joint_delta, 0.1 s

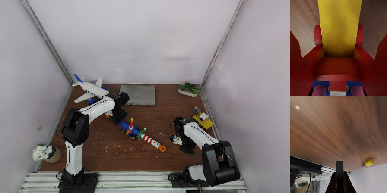R joints 11 79 42 -69 19 -42, 143 -334 59, -19 -39 -90, 84 -54 5, 11. L joints -31 118 93 -66 -1 -88, 335 110 61, 0 1 -100, 85 -53 -1, 52. Camera -120 -53 896, 63 -1 -78, -1 -100 1

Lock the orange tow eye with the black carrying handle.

R531439502546423546489 L500500500500500500486
